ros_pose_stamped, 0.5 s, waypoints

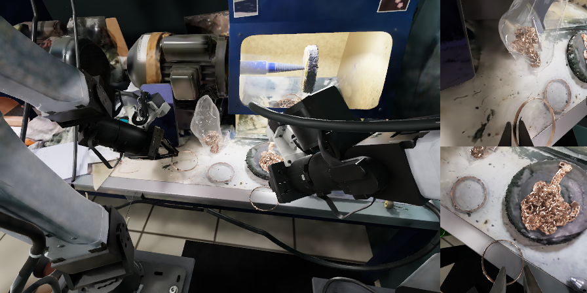R 207 -33 51, 44 39 -81, 51 -85 -14, 15. L 267 207 50, 41 -52 -75, -30 -85 43, 6. Camera -77 -1 430, 69 18 -70, 17 -98 -9
right_pose: {position: {x: 0.2071, y: -0.0330, z: 0.0509}, orientation: {x: -0.922, y: -0.233, z: -0.274, w: 0.144}}
right_gripper: {position: 0.0153}
left_pose: {position: {x: 0.2668, y: 0.2069, z: 0.0497}, orientation: {x: 0.930, y: -0.095, z: 0.244, w: 0.257}}
left_gripper: {position: 0.0059}

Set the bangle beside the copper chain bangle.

right_pose: {position: {x: 0.2050, y: -0.0455, z: 0.0212}, orientation: {x: -0.929, y: -0.229, z: -0.256, w: 0.134}}
right_gripper: {position: 0.0151}
left_pose: {position: {x: 0.2658, y: 0.2078, z: 0.0419}, orientation: {x: 0.929, y: -0.096, z: 0.248, w: 0.256}}
left_gripper: {position: 0.0032}
